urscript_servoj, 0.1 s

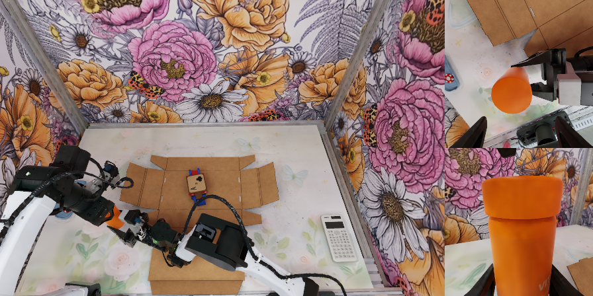R joints 67 145 77 77 0 0, 237 271 106, 37 92 15, 92 -38 1, 53. L joints -6 70 77 -85 3 23, 214 273 224, 21 -6 -98, -49 -87 -5, 72. Camera -119 -69 897, 63 -1 -77, -2 -100 0
servoj([1.1778, 2.5252, 1.3363, 1.3399, -0.0018, -0.0061]) # right
rq_move(107) # right
servoj([-0.1054, 1.2168, 1.3396, -1.4782, 0.0495, 0.4086]) # left
rq_move(55) # left

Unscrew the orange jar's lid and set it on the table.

rq_move(222) # right
servoj([-0.1085, 1.2141, 1.3522, -1.4794, 0.0123, 0.4051]) # left
rq_move(54) # left
